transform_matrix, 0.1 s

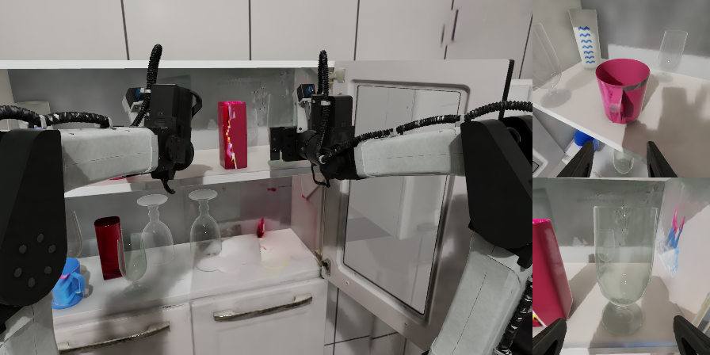R 468 -164 371, 100 3 -4, 3 -100 1, 93. L 447 168 358, 88 43 -20, 44 -90 0, 46. Camera -268 93 528, 92 -25 -31, -26 -97 0
right matrix: 0.038 0.032 0.999 0.468 0.013 -0.999 0.032 -0.164 0.999 0.012 -0.038 0.371; gripper: 0.093
left matrix: 0.181 0.442 0.879 0.447 0.094 -0.897 0.432 0.168 0.979 0.005 -0.204 0.358; gripper: 0.046

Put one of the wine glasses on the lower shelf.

right matrix: 0.002 0.034 0.999 0.471 0.004 -0.999 0.034 -0.166 1.000 0.004 -0.002 0.386; gripper: 0.094
left matrix: 0.181 0.443 0.878 0.447 0.095 -0.897 0.432 0.168 0.979 0.005 -0.204 0.358
